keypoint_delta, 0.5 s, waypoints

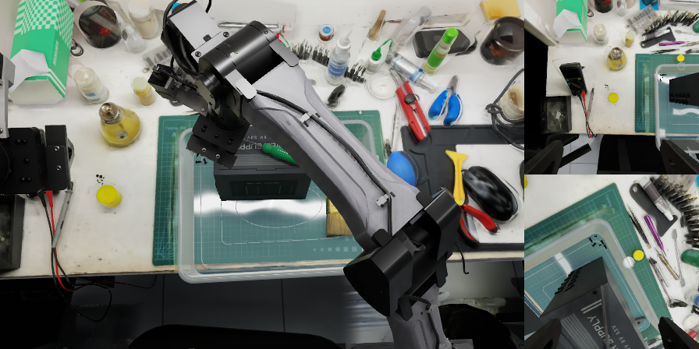R -52 625 296, -12 97 20, 42 -13 90, 91. L -276 496 199, -4 88 47, 100 2 5, 91. Camera 812, 0 94 33, 100 0 0

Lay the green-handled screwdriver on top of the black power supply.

R565450473471496529528496503 L500500500505500500496500500
